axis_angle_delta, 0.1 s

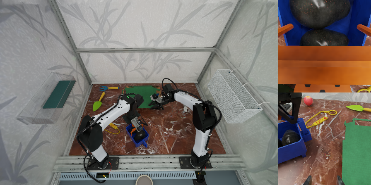R 347 -23 148, -16 89 -43, 98 18 0, 32. L 232 115 132, 0 0 -100, -59 81 0, 15. Camera -133 63 882, 65 0 -76, -1 -100 -1

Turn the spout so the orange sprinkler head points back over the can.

right position: 0.0 0.0 0.0; rotation: 0.39 -0.89 0.22 0.1; gripper: 3.3
left position: -0.3 0.2 1.4; rotation: 0.41 -0.73 0.54 0.9; gripper: 0.0
